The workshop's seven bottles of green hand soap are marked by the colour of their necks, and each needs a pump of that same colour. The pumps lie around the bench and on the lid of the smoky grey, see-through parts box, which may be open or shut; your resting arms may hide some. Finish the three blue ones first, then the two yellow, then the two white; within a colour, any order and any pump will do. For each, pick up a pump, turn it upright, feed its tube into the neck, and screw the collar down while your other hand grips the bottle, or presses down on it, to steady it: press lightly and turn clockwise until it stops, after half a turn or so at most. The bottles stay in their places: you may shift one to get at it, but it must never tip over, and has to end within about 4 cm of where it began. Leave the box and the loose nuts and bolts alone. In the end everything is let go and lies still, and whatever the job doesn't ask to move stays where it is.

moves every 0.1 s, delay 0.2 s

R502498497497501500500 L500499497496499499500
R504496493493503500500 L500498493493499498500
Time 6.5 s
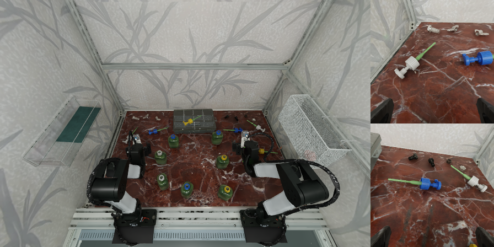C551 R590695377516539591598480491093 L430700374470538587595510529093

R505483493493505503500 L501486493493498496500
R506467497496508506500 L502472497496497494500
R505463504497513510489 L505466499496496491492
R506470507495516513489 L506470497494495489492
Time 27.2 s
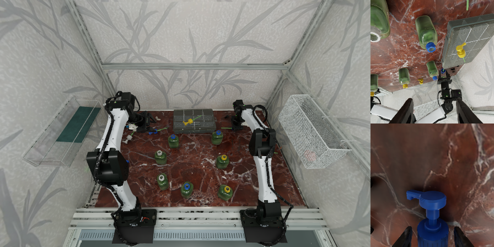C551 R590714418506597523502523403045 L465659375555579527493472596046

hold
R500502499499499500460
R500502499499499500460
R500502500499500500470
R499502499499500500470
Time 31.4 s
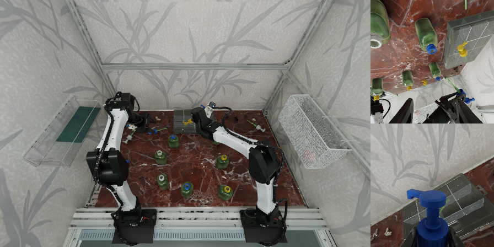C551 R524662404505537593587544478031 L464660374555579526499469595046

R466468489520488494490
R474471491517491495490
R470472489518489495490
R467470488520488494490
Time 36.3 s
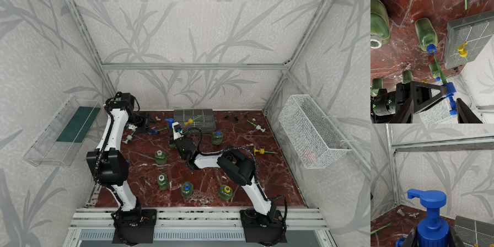C551 R483664383458483589590500543031 L464660374555579526499469595046

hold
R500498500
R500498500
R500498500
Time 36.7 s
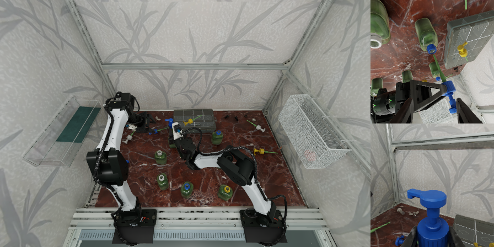C551 R483665383458484589590500543031 L464660374555579526499469595046

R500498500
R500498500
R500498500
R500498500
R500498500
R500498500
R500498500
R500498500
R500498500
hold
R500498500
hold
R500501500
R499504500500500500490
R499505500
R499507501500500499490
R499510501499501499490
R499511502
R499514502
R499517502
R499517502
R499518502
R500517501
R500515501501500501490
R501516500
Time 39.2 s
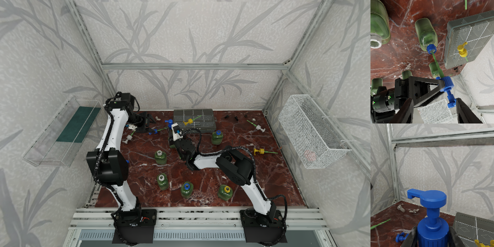C551 R482668383457485589590499543031 L464660374555579526499469595046

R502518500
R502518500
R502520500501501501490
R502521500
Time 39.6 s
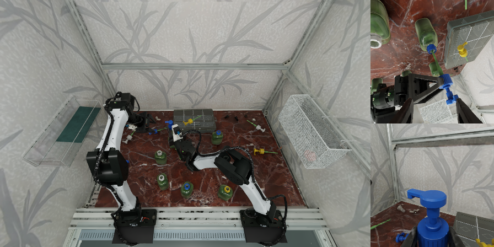C551 R482669382458483589590500543031 L464660374555579526499469595046

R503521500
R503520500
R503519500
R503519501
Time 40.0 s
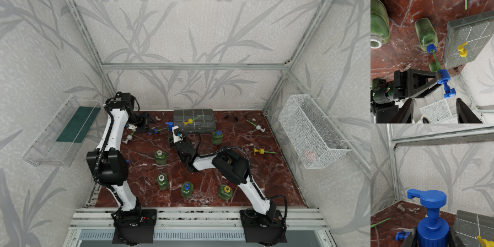C551 R482672382458482589590501543031 L464660374555579526499469595046

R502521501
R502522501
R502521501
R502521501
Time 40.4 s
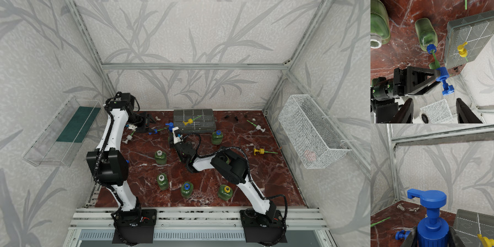C551 R482674382458482589590501543031 L464660374555579526499469595046

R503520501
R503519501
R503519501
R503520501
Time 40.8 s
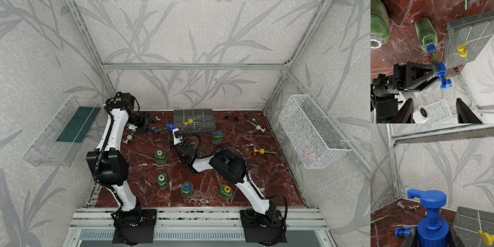C551 R482677382458482589590501543031 L464660374555579526499469595046

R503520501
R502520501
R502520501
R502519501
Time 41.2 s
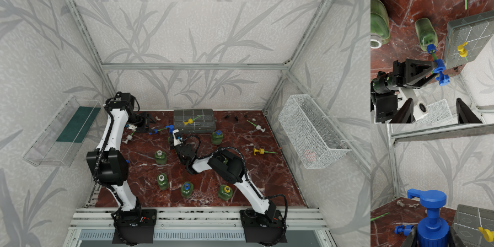C551 R482679382458482589590501543031 L464660374555579526499469595046

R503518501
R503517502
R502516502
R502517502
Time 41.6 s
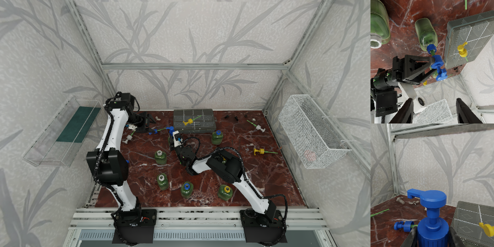C551 R482682382458483589590501543031 L464660374555579526499469595046

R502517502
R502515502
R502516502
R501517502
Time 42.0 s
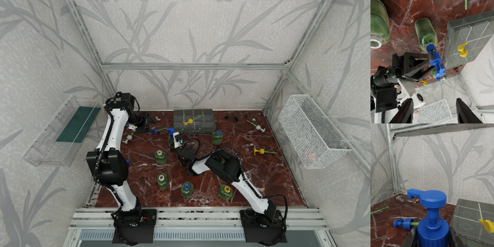C551 R483685382458483589590501543031 L464660374555579526499469595046

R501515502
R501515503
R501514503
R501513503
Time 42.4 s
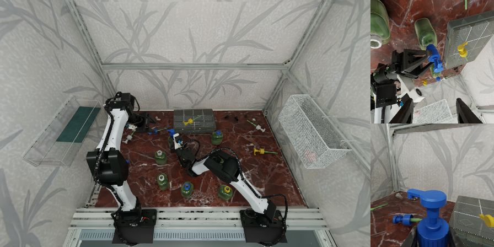C551 R483688382458484589590500543031 L464660374555579526499469595046

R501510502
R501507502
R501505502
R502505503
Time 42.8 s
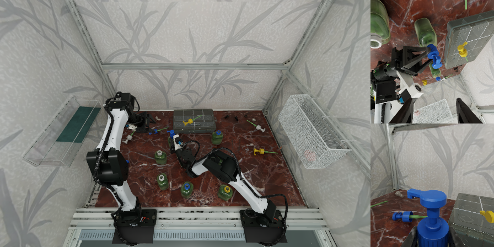C551 R483690382458484589590500543031 L464660374555579526499469595046

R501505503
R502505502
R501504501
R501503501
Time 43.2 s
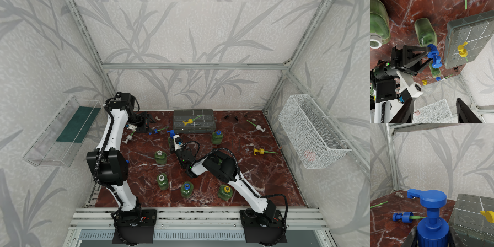C551 R482691382458483589590501543031 L464660374555579526499469595046

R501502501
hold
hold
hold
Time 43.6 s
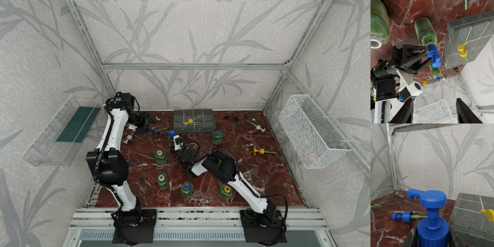C551 R483691382458482589590501543031 L464660374555579526499469595046

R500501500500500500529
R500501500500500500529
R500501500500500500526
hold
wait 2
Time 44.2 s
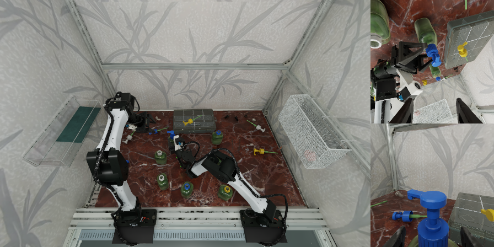C551 R483692382458483589590501543059 L464660374555579526499469595046

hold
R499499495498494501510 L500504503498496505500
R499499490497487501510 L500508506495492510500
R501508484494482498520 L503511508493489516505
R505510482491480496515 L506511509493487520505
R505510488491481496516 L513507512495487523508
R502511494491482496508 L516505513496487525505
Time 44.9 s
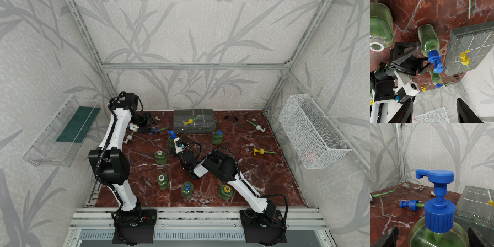C551 R484699378446490584584498554083 L466664376545586523496475597050

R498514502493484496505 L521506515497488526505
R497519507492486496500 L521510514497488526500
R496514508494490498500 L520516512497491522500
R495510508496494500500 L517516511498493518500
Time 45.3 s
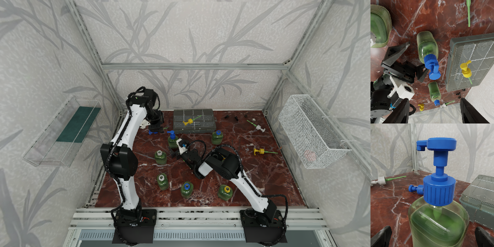C551 R485704378436497577577498564091 L475666379527594522496478598056

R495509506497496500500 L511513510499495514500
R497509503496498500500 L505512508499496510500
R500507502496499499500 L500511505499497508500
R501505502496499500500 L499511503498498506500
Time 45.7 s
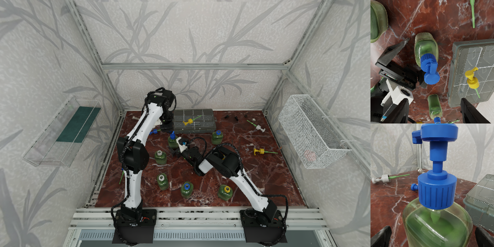C551 R483705380431498572572499569092 L484673383511598518496482598057

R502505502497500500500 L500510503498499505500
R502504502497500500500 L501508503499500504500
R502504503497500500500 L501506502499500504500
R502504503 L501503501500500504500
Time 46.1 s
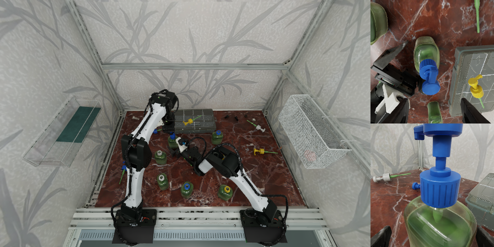C551 R483706380431499572572499569092 L483678383508599515495486599057

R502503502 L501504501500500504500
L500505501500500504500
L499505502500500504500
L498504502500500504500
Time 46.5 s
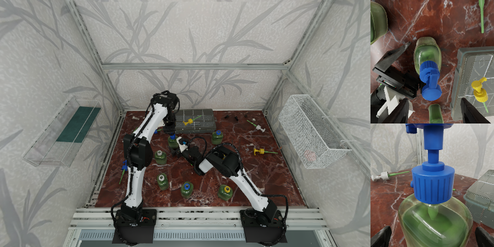C551 R484707381431501572572501569092 L484680383507599513496487599057

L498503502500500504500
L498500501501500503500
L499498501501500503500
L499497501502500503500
